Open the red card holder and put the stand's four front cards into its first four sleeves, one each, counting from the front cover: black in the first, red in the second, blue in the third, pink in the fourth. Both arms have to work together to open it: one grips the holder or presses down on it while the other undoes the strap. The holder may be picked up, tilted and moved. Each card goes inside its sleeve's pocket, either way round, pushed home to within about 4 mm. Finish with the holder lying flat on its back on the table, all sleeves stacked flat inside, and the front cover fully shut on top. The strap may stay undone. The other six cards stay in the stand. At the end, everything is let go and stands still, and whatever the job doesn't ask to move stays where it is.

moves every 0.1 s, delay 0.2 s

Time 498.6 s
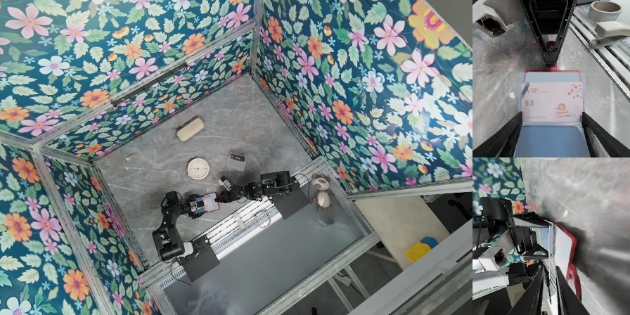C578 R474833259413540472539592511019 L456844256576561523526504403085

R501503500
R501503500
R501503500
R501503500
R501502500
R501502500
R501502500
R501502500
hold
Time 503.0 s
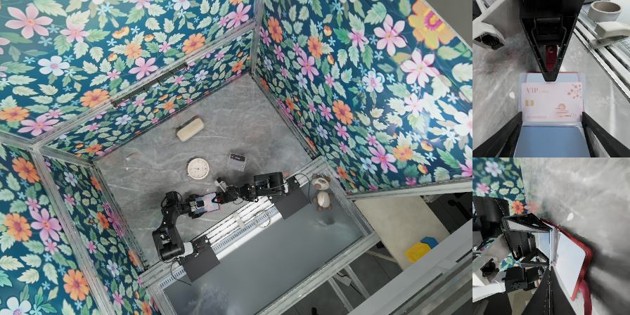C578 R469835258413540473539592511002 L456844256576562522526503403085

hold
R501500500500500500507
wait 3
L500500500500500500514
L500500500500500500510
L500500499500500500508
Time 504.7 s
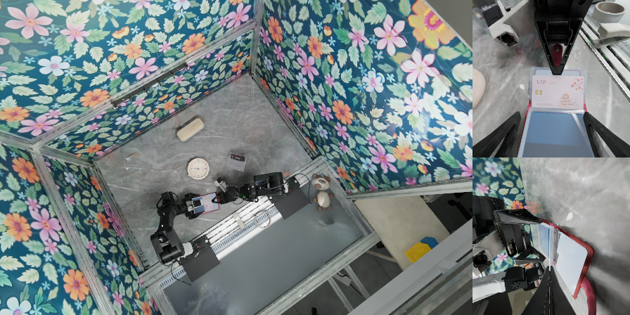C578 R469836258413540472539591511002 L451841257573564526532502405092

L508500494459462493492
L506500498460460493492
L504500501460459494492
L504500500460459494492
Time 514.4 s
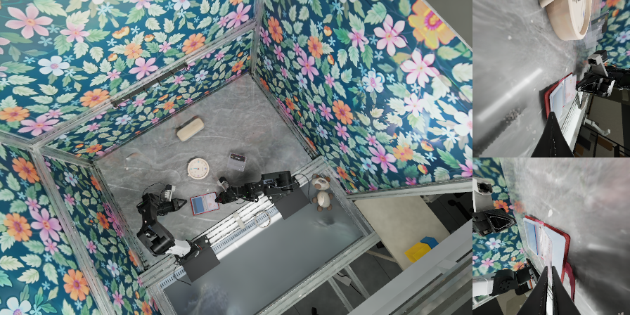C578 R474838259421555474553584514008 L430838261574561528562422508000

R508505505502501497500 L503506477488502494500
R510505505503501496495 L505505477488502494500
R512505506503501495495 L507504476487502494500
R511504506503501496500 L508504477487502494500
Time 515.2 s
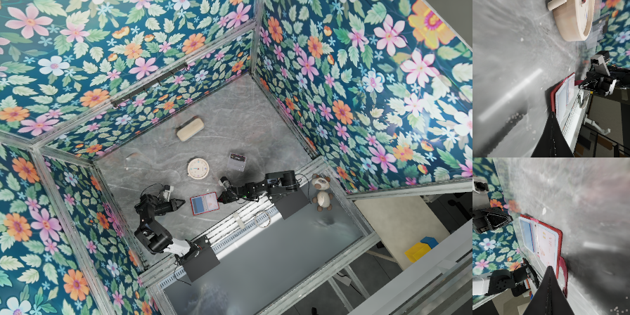C578 R476839259424559474557580515000 L428840260575561527561421508000

R505503504 L507498488494501496500
R505502504 L506498492496500497500
R503501503 L504499495497500498500
R501501502 L503499497
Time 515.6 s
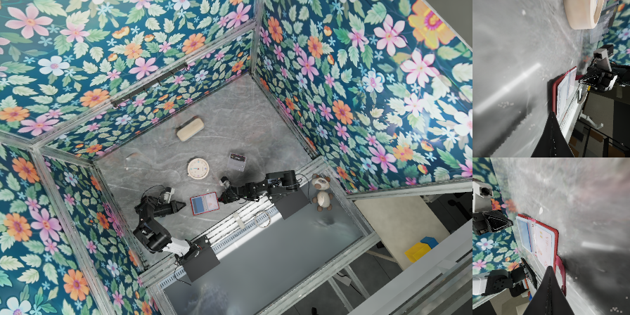C578 R477839259425560474558580516000 L429841256577560521559420513000

L502499499
hold
hold
hold
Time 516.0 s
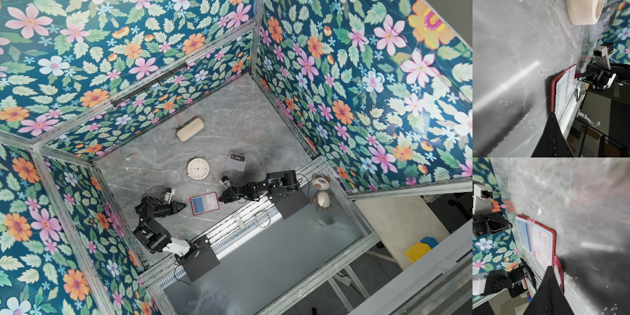C578 R478840259425561475558579517000 L429840255578559520558420515000

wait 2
R499502501 L501505502
R499504501 L502510503
R499505501 L502513504
R499506501 L500514505
R499506500 L500512506
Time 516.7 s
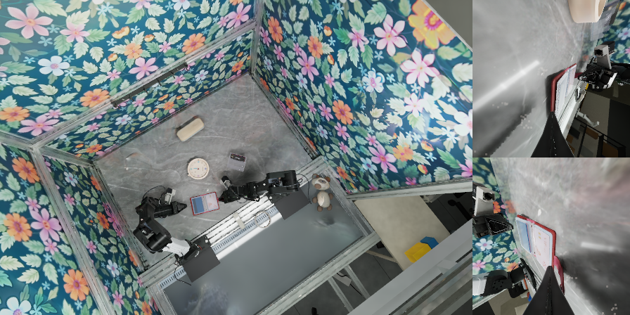C578 R478840260425561475559579517000 L430841254578559519557419516000

R498505500 L501510506
R498505499 L502509506
R498506499 L503509506
R498507499 L504510507
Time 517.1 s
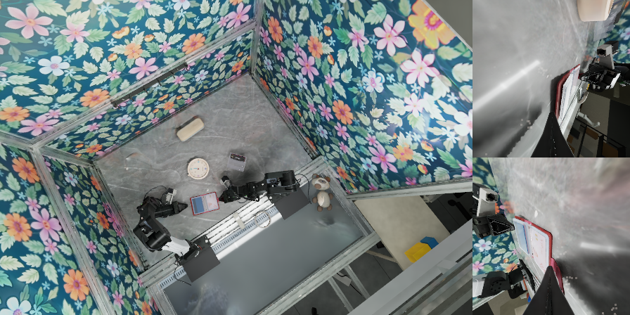C578 R478841260425561475559579517000 L431844254578559519557420516000

R498505499 L502508507
R498503499 L501505507503498499500
R498502499 L499503507503498499500
R499502499 L499502506503498499500
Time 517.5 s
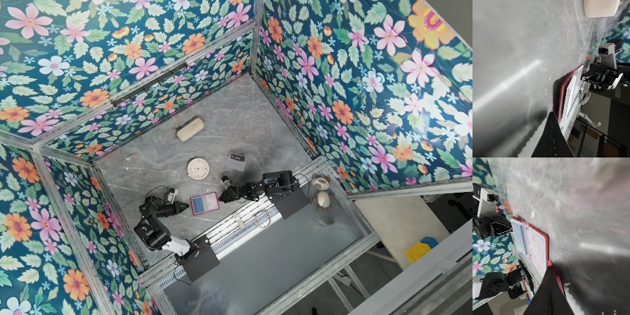C578 R477842260425561475559579517000 L432846255578560518558420516000

R499502499 L499502506503498499500
R499502499 L500502506503498499500
R499502499 L500501505
L500501504
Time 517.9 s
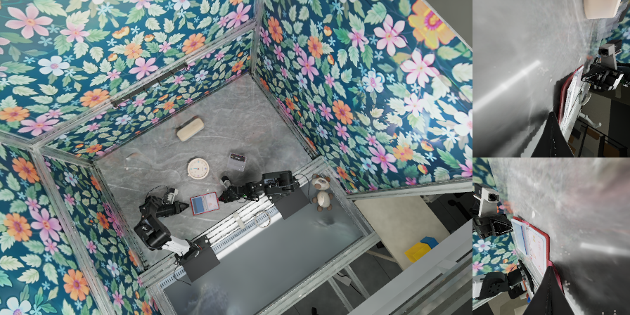C578 R477842260424561475559579517000 L432846255578560519558420515000

L499500503
hold
hold
hold
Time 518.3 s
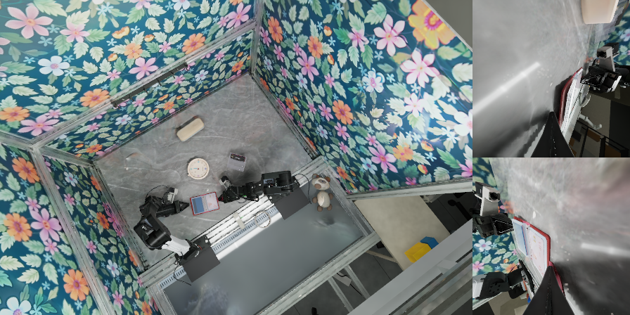C578 R477843260424560475558580517000 L432847256578559521557419515000

hold
L503500501
L506500502
L508500502
L510499502
L507498502
L506498503
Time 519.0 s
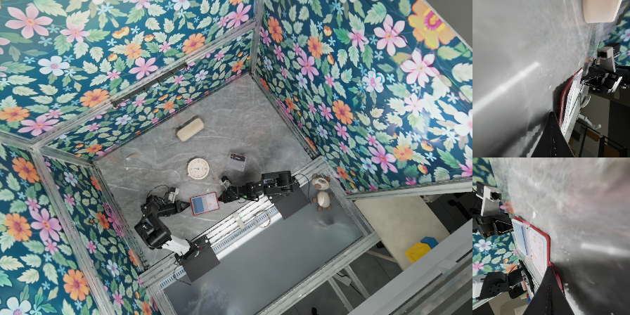C578 R477843260424560475558580517000 L434847256579558521556419516000

L506498503501501503500
L504498503502501503500
L502498502502501503500
L500498501502501503500
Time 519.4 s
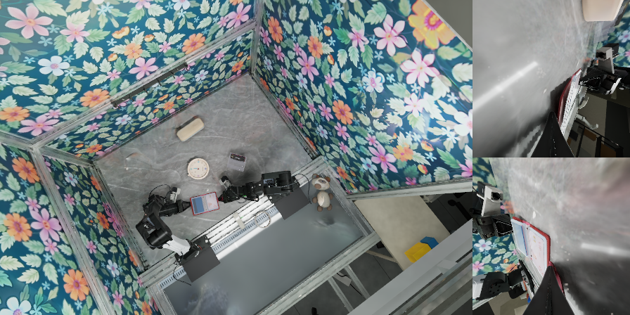C578 R477843260424560475558580517000 L436847257579557521555418517000

L499498501502501503500
L499498501502501503500
L499498501501501503500
hold
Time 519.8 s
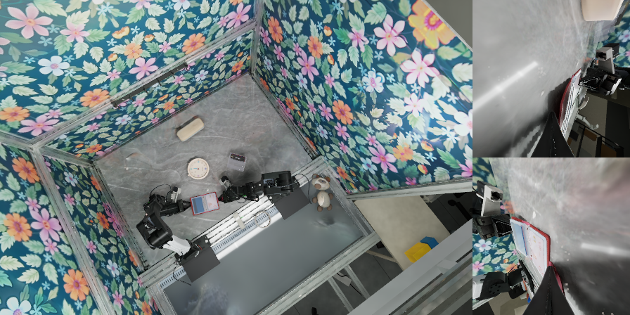C578 R477843260424560475558580517000 L437847257579557521555418516000

hold
L500501498
L500501498
L500501498
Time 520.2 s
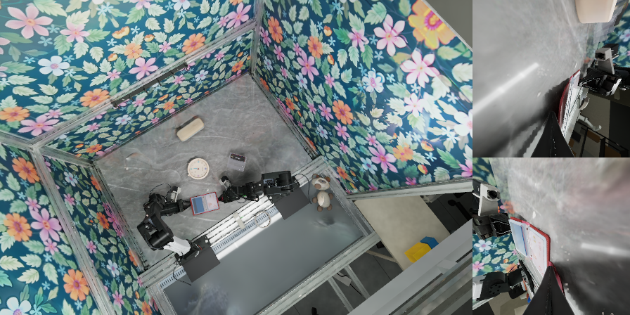C578 R477843260424560475558580517000 L436846258578559521557419515000

hold
hold
hold
hold
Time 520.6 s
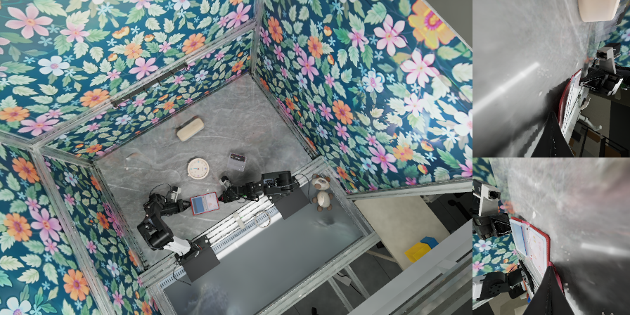C578 R477843260424560475558580517000 L436847258578559521557419515000

L501495500
L502491500
L503487500
L504485500
L509478500
L514472502
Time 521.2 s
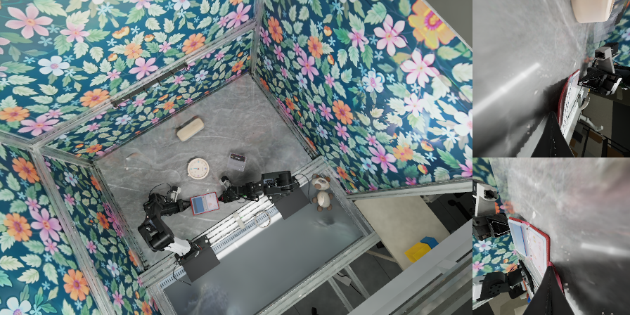C578 R477843260424560475558580517000 L436845258577560521559420514000

L522468504
L528467506499499497500
L535473508498498495500
L539479509498496494500
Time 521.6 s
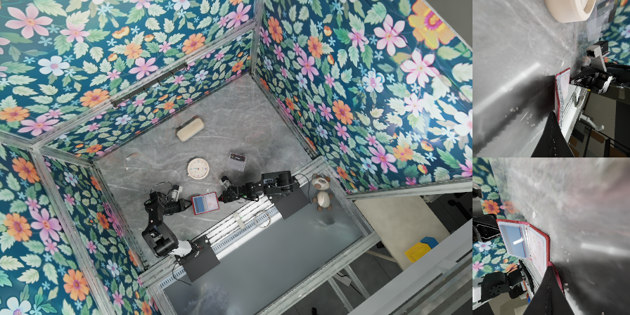C578 R477843260424560475558580517000 L440837259576562520561422512000

L539487512498495494500
L536493516500495495500
L531500520501495495500
L529507520501495496500
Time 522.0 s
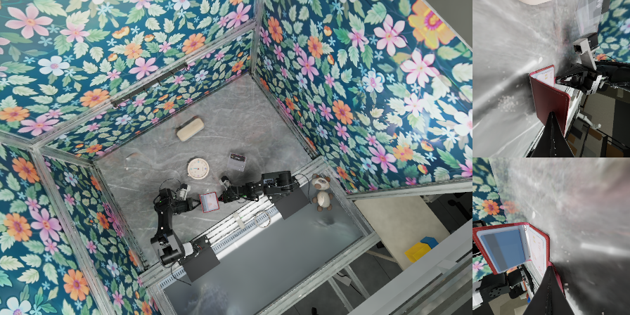C578 R477843260424560475558580517000 L453832259577562517561421513000

L523513520501495497500
L517515519502495498500
L510512519504496499500
L507512518504497499500
